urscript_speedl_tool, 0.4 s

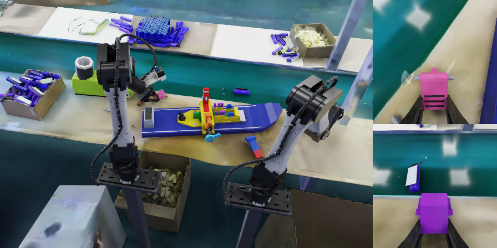R 481 954 888, 13 55 83, 99 1 -16, 34. L -128 950 1008, 59 77 22, 39 -4 -92, 33. Camera 970, 0 74 67, 100 0 0

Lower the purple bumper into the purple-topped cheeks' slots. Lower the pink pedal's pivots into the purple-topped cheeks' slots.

speedl(in_tool([0.063, -0.008, -0.043, -0.10, -0.27, 0.46]), a=5) # right
rq_move(255) # right
speedl(in_tool([0.104, 0.012, -0.109, -0.03, -0.25, 0.11]), a=5) # left
rq_move(255) # left
